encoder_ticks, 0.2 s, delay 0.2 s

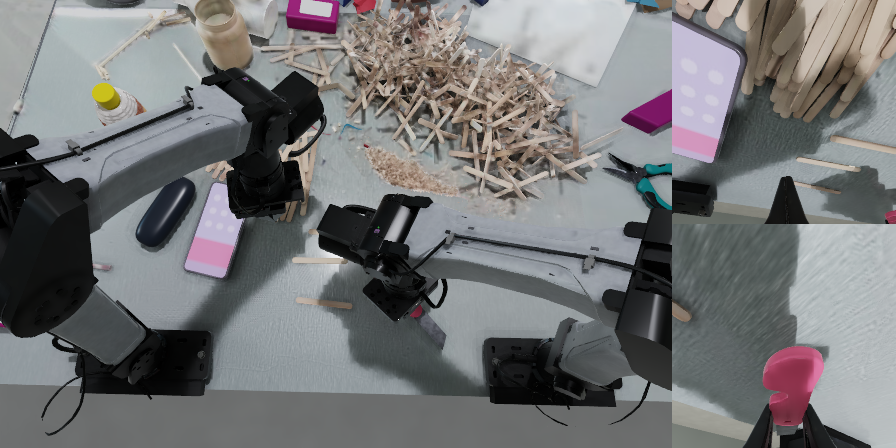R joints 65 101 62 -65 -5 19, 89 -86 45, -18 -18 -97, 71 -71 1, 23. L joints -37 102 70 -66 7 -49, 212 122 73, -19 -1 -98, 21 -98 -3, 0. Camera 4 20 717, 29 1 -96, 2 -100 0
2789,3198,2753,1308,1996,2268,23,1622,3213,2849,1294,2127,1487,0

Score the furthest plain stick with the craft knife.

2874,3036,2729,1339,2102,2223,0,1622,3213,2849,1294,2127,1487,1
